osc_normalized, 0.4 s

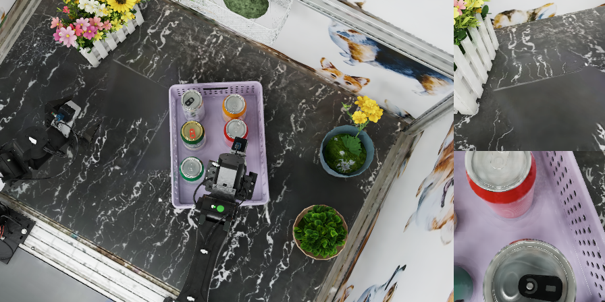R 396 -214 148, 50 11 -86, 22 -98 0, 80. L 353 199 146, 92 -14 -37, -19 -98 -10, 93. Camera 216 -291 1483, 16 9 -98, 47 -88 0

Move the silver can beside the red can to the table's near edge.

[0.043, 0.008, -0.078, 0.000, 0.000, 0.000, -0.75, 0.000, 0.000, 0.000, 0.000, 0.000, 0.000, -1.00]
